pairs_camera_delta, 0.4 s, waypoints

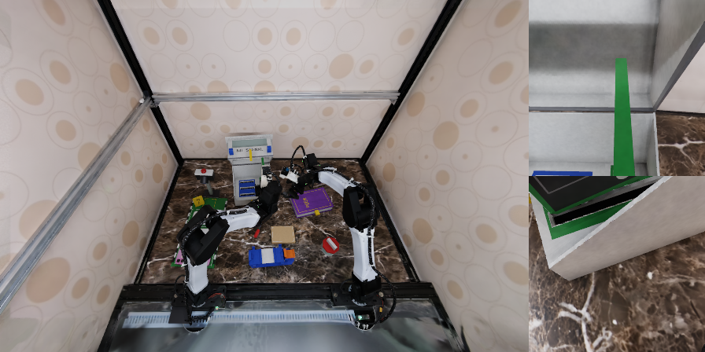R 117 65 1000, -66 38 65, 25 -70 66, 94. L 1 4 888, -12 -65 75, 99 -9 8, 9. Camera 887, 0 -64 -76

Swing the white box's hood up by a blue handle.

R: position x=-10 y=-32 z=-19 rotation rx=+6.5 ry=-3.4 rz=+0.4 grip=+1 | L: rotation rx=-0.1 ry=+0.1 rz=+0.0 grip=-9
